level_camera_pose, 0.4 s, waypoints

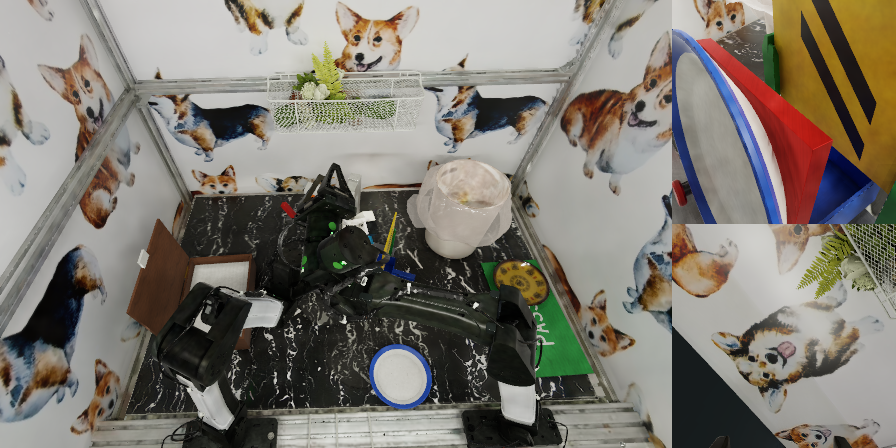R -20 432 467, 7 -21 98, -60 77 21, 42. L 13 761 488, 78 28 56, 58 2 -82, 4. Camera 894, -1 77 63, 100 1 0
R495608367507479598440577521042 L503690372578528556558502418004

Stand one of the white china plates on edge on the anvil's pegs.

R495608367507479598439577521043 L503690372578527556558502418018
